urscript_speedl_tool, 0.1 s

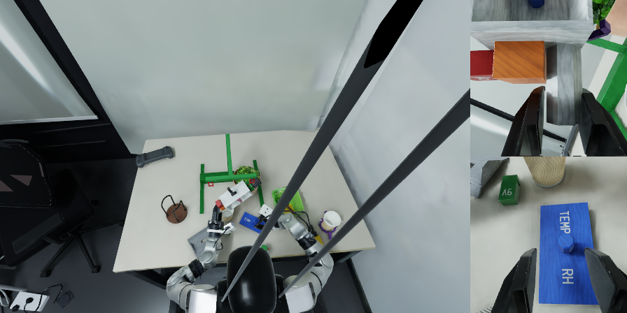R 96 961 375, -69 67 27, 46 12 88, 40. L -81 875 413, 9 -26 96, 28 93 22, 24. Camera 1023, -1 78 62, 100 1 0

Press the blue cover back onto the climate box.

speedl(in_tool([-0.010, 0.000, 0.003, -0.02, -0.09, -0.13]), a=5) # right
rq_move(127) # right
speedl(in_tool([-0.020, 0.012, -0.018, -0.08, -0.07, -0.10]), a=5) # left
rq_move(255) # left
